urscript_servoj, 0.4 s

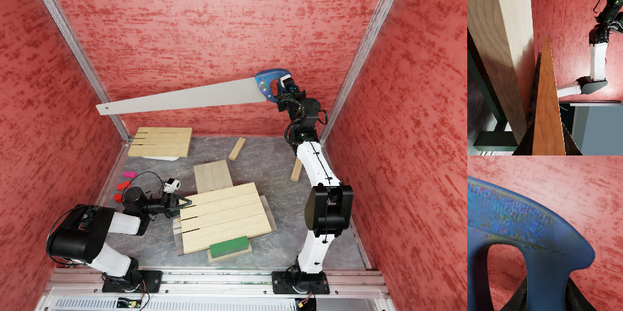R joints 2 107 97 28 -15 -18, 566 -240 469, 91 29 31, 16 -91 39, 28. L joints -7 90 16 73 78 -90, 233 109 165, 8 -100 -1, 0 -1 100, 19. Camera -124 -61 885, 64 0 -77, 1 -100 0
servoj([0.0313, 1.8621, 1.6971, 0.4955, -0.2610, -0.3122]) # right
rq_move(176) # right
servoj([-0.1149, 1.5780, 0.2878, 1.2804, 1.3606, -1.5650]) # left
rq_move(201) # left

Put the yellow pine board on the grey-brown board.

rq_move(254) # right
servoj([-0.1158, 1.5850, 0.2958, 1.2803, 1.3818, -1.5494]) # left
rq_move(110) # left
